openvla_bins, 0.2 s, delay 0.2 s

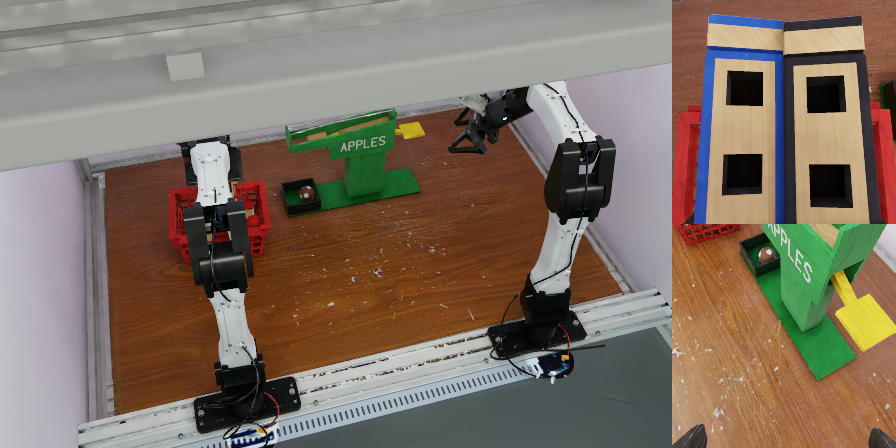R 265 -195 1409, -69 33 65, 26 -72 64, 89. L -260 -109 1389, -13 13 98, 98 -10 15, 69. Camera 1164, 1 -67 -74

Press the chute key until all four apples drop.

128 128 128 128 128 128 254 128 128 128 128 129 127 165
